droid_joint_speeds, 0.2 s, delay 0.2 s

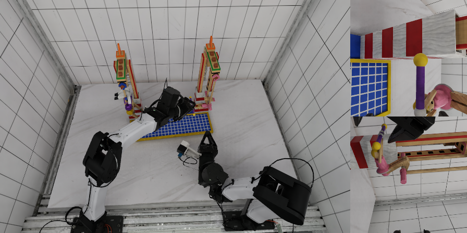R joints 56 84 18 78 63 -97, 291 -147 202, 99 -14 9, -10 -4 99, 21. L joints -37 121 97 -10 10 -63, 461 -91 161, 54 -65 -54, 7 -61 79, 53. Camera -99 -2 933, 55 -2 -83, -4 -100 0

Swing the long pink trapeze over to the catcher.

[0.00, 0.00, 0.00, 0.00, 0.00, 0.00, 0.77, 0.00, 0.01, 0.03, -0.03, -0.01, -0.01, 0.43]
